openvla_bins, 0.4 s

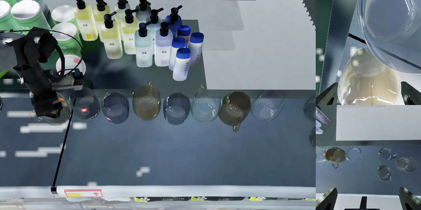R 434 -52 494, -3 1 100, 100 1 3, 92. L -320 -7 730, -3 50 86, 41 79 -45, 92. Camera 709, 2 -49 -87

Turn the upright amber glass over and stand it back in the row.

128 128 128 128 128 128 255 127 128 128 128 128 128 255
